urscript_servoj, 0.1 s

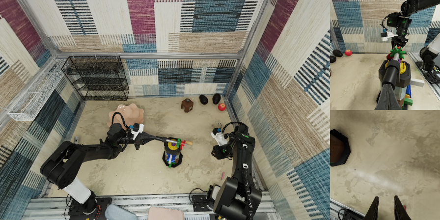R joints -27 67 52 -67 -23 -39, 207 -338 119, 27 28 -92, 27 -94 -21, 23. L joints -30 96 39 57 61 1, 266 -14 198, 0 -100 0, -100 0 0, 0. Camera -132 -73 893, 64 -1 -77, -3 -100 -1
servoj([-0.4664, 1.1616, 0.9028, -1.1711, -0.3952, -0.6891]) # right
rq_move(192) # right
servoj([-0.5260, 1.6734, 0.6768, 0.9902, 1.0587, 0.0208]) # left
rq_move(255) # left

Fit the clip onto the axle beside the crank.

servoj([-0.4943, 1.2992, 0.9418, -1.2544, -0.1835, -0.3828]) # right
rq_move(193) # right
